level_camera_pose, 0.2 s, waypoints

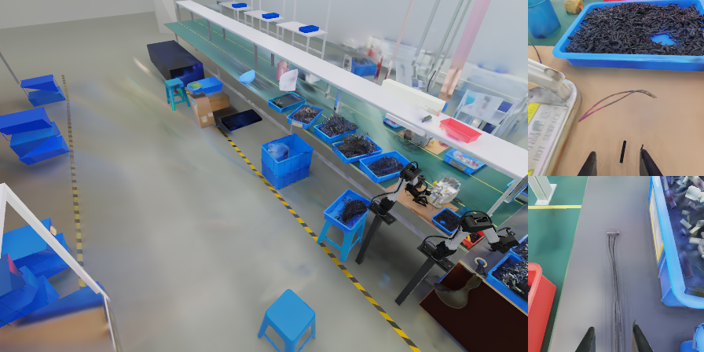R 1596 1550 1018, 69 57 45, 54 1 -84, 25. L 1318 1624 1449, 64 46 -62, -73 11 -67, 29. Camera 1645, 0 67 74, 100 0 0
R899888505569557545554501416025 L830906612564546438427511433029

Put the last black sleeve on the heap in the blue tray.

R899888505569558545554501416025 L830910610563548439428508431025
